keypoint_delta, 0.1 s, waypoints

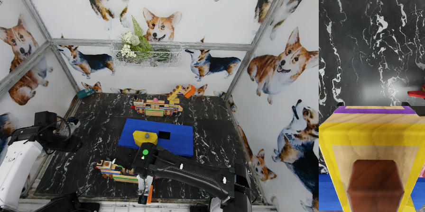R -32 623 196, 2 96 28, -99 -1 11, 32. L -387 636 306, 7 93 37, 98 0 -18, 53. Camera 803, 2 76 65, 100 -2 0

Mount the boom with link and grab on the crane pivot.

R498501497470500500533501492 L500499502505501497496501499
